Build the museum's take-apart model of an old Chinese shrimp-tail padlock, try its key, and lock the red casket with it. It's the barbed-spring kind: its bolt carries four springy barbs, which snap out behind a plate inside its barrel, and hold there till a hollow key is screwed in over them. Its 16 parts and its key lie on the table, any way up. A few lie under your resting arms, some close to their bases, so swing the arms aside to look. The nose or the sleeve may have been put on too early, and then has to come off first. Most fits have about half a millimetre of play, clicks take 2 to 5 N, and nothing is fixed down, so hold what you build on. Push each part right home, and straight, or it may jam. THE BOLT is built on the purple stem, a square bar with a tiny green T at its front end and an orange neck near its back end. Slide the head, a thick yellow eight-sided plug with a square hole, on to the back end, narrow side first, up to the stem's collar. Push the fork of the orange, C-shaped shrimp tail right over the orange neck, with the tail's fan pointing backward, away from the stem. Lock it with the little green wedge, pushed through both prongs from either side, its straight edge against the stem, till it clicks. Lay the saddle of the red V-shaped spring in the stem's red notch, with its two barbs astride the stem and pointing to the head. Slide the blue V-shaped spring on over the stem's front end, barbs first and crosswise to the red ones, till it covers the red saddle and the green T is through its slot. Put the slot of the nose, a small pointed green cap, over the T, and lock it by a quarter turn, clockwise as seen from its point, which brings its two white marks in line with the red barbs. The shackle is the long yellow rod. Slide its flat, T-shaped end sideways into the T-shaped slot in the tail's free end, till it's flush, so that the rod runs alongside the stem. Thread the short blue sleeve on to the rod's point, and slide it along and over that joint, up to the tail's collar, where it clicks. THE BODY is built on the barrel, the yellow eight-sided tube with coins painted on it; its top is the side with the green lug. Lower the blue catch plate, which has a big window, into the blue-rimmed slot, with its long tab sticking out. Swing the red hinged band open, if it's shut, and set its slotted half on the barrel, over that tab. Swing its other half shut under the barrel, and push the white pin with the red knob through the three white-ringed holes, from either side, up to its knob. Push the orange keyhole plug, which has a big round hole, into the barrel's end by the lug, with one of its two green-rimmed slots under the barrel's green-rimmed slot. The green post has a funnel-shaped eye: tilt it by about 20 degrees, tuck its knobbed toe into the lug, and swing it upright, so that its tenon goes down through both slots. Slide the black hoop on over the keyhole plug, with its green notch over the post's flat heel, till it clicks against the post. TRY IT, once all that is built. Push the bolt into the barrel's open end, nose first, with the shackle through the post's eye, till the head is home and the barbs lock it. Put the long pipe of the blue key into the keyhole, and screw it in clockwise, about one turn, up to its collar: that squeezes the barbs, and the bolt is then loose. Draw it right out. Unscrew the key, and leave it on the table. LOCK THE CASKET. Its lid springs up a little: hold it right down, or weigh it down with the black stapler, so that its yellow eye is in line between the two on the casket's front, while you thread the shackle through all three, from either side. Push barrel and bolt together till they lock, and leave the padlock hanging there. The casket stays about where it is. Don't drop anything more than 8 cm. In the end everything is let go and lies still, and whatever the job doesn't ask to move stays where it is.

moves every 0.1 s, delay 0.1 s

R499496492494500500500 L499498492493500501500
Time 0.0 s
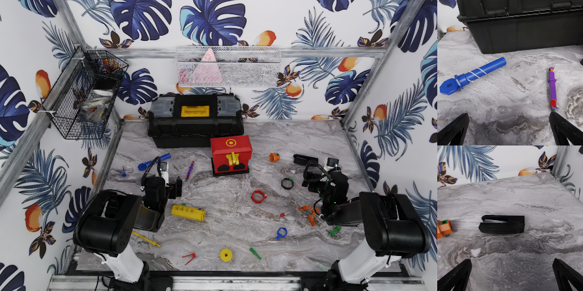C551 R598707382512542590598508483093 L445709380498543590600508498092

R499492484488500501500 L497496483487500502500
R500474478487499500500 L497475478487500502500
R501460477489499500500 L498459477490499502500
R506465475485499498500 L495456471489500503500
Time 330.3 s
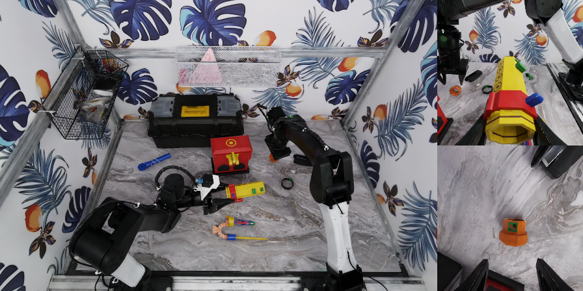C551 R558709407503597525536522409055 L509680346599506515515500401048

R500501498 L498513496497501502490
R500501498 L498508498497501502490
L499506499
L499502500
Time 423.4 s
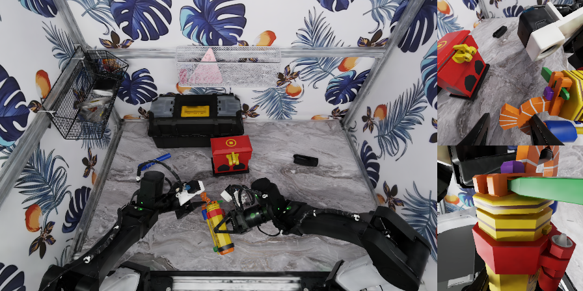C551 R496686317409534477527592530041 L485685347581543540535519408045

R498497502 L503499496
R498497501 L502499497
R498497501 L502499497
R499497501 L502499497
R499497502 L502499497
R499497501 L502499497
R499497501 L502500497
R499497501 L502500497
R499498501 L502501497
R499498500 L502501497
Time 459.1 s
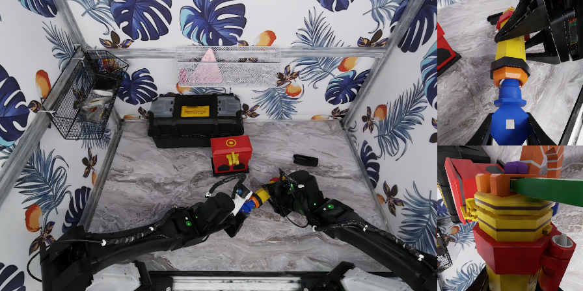C551 R538687351452566558536575445041 L518685333563560550564497423035

R502511491478498488490 L499505501532506529490
R503510490478499488490 L500504501532506529490
R502510489478499488490 L500503501532506529490
R502509488478499488490 L502502502532507529490
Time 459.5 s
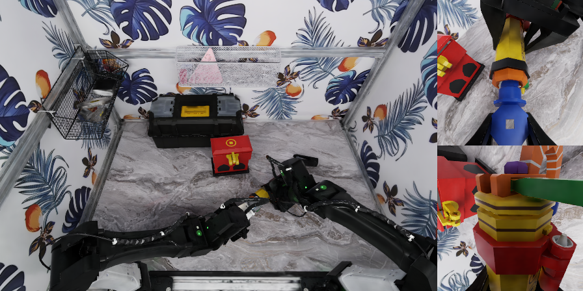C551 R538688351462581544547558434041 L518685334548556568558538428035

R503508489478500488490 L502501502532506529490
R503508488478500488490 L503501501532507528490
R503509485477500488490 L504502500531507528490
R504510484476500488490 L505502499531507528490
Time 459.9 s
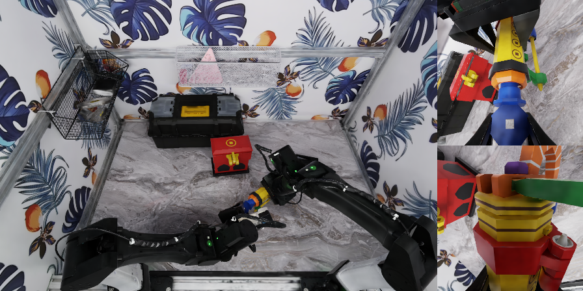C551 R538688351472591530555541427041 L518684336536542583541573445035

R504510483475501487490 L506503498531507528490
R505509481475501487490 L506502497531508528490
R504508480480502491490 L506502496521508521490
R504507480485503495490 L506501494512507514490
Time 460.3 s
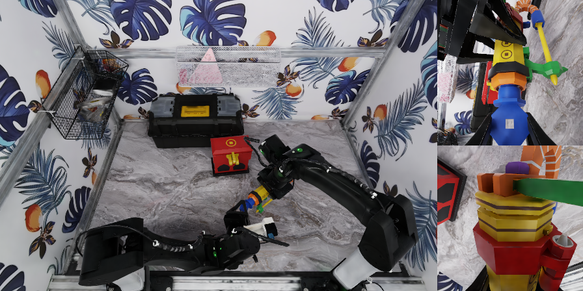C551 R538688352484598514560521423041 L518684338528523593519594471035

R504506480488503497490 L507501493505507508490
R504507480489503497490 L506503493502507505490
R504509480489503497490 L506505493500507504490
R504510480489504497490 L506506493499507503490
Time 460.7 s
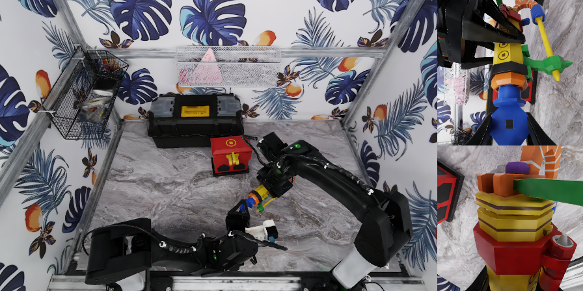C551 R539687352485598512561519423041 L518683338528518594512597479035

R504509481489503498490 L506507493499506502490
R502509484491502498490 L505506495498505501490
R500507487493501499490 L504505497498503501490
R499504491495500500490 L503503499
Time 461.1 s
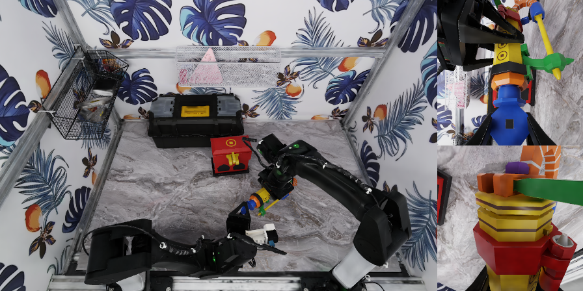C551 R540689349488599507559513420041 L519684336531518593509597478035

R498503492496500501490 L502502500
R497502493497499501490 L502502500
R497502493497499501490 L502502500
R497502493497499501490 L502502500
R498502496498499501490 L501501500500500500514
R499501499500500500490 L500500500500500500513
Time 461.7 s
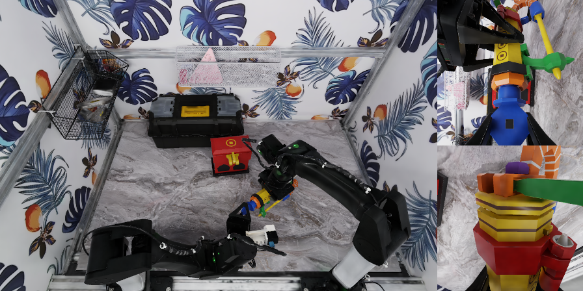C551 R540689349489599506558512419041 L519684336532518593508597478035

R500500501 L499499500500500500511
R505501502 L493500503501496501500
R509501502501500496490 L489501506501494502500
R510500502501499496490 L488501507501493502500
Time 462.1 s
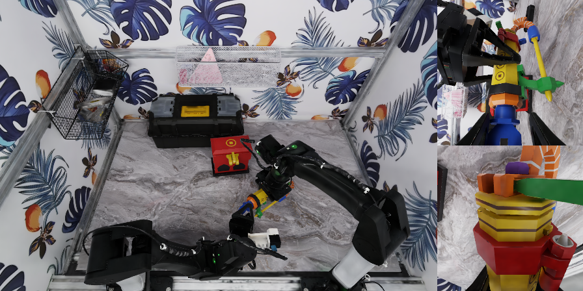C551 R537689348484599505557513419041 L523684334539519590509597476047

R511500502501499496490 L487501507501493502500
R511500502501499496490 L487501507502492502500
R510500502501499496490 L487501507502492502500
R508500502502499496490 L488501506501493502500
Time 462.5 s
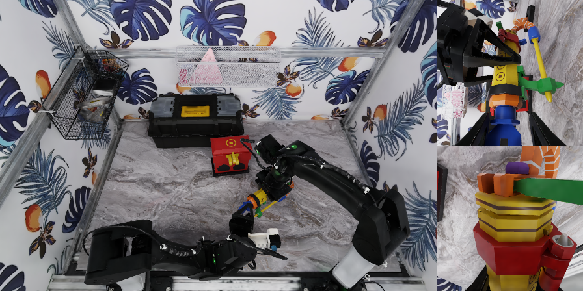C551 R537689348484599505557513419041 L522684334538519591509597477047

R507500502502499497490 L491502505501495502500
R506500501 L494502503500497502500
R504500500 L496502502
R503500499 L498502501
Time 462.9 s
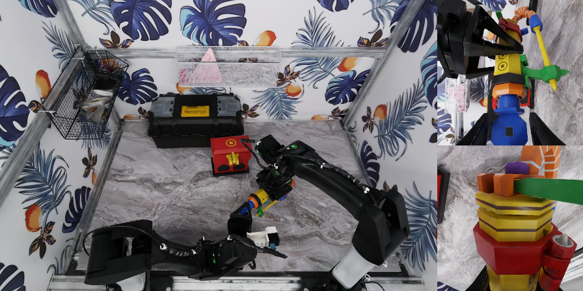C551 R539689349487599507558513420041 L520684335534518592508597478047

R502500499
R502500498
R501500498
R501499498
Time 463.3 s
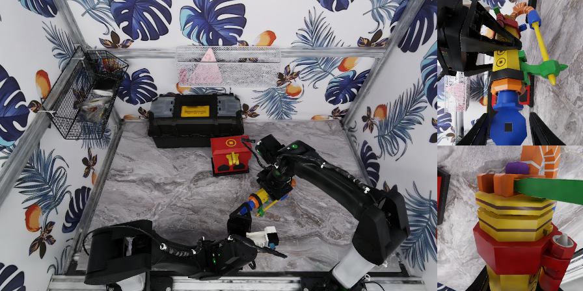C551 R539689349487599507559513420041 L520684335533518593507597478047

hold
hold
hold
hold
hold
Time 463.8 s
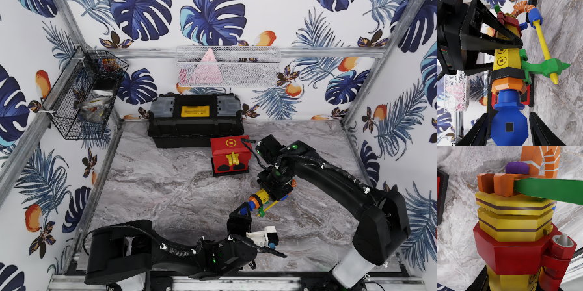C551 R539689349487599507559513420041 L520684335533519593508597478047

hold
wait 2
R492493518514504509490 L498501481496502496500
R484486535528508518490 L495503462491504492500
R486476538538511524490 L499503469482506480500
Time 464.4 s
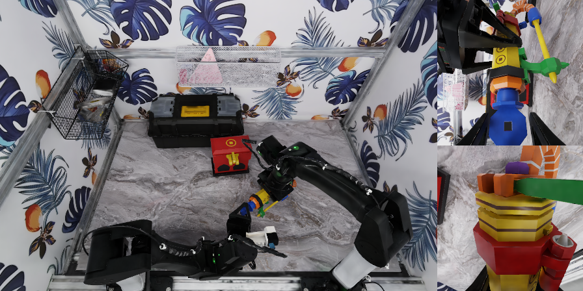C551 R539690349485598510558517420041 L520685333534520592509597476047

R487466541543513528490 L503503487475507471500
R491462536542513528490 L503509510469504466500
R493461532539512527490 L505513516466504465500
R496467524533510523490 L508511512464505463500
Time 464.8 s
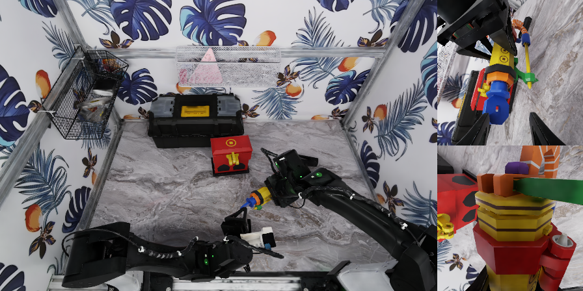C551 R541687352470585543543552426041 L520684331544528585533583455047

R497471517528507521490 L509509508462507463500
R491471515521503517490 L506508506461506464500
R486470516516501514490 L504506503460507464500
R483471520513500511490 L505499497460507463500
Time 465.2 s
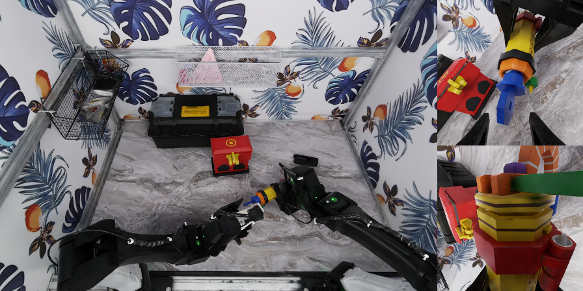C551 R545686351465572560530569434041 L519686338556538574558546433047

R484476518511500509490 L504494495460508463500
R486479516509499508490 L503490492459508464500
R486480515509499508490 L501488490459509465500
R488481514508499507490 L498485486458510466500
